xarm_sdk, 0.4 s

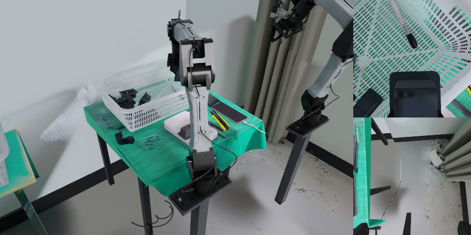R 267 -357 312, 47 -1 -88, -3 -100 0, 92. L 415 91 203, 31 -28 -91, -64 -77 2, 34. Camera -399 695 692, 66 -47 -58, -58 -81 0
right.set_servo_cartesian([267.2, -357.1, 311.6, -179.7, -28.0, -1.9])
right.set_gripper_position(850)
left.set_servo_cartesian([414.8, 90.6, 202.9, 178.6, -24.6, -39.4])
left.set_gripper_position(314)

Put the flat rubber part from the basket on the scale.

right.set_servo_cartesian([267.2, -357.1, 311.6, -179.7, -28.1, -1.9])
left.set_servo_cartesian([292.7, 101.3, 189.4, 179.8, -26.3, -11.3])
left.set_gripper_position(0)
